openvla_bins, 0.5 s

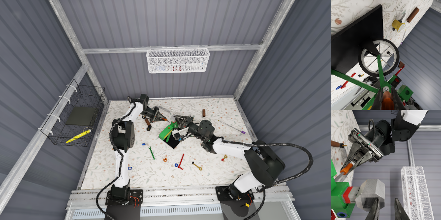R 71 47 814, -76 -50 41, -1 -63 -78, 22. L -6 60 934, 87 36 34, 44 -87 -21, 12. Camera 898, -1 -64 -77

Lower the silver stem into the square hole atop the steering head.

127 128 127 127 128 125 46 128 127 127 129 128 128 0
